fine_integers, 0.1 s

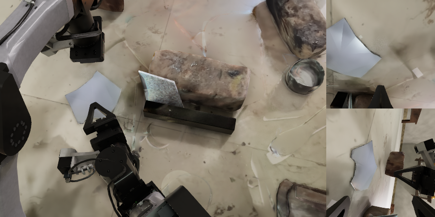R 295 128 68, 74 60 -30, 22 20 95, 91. L 440 188 83, 5 -2 -100, 95 30 4, 0. Camera 97 -65 755, 35 9 -93, 25 -97 0
29533,12827,6823,9248,19777,14407,9138,44030,18774,8261,18339,24919,189,0

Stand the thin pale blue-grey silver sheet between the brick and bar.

29521,12927,7033,9188,19733,14520,9200,43712,19362,5669,18452,25489,-9,0
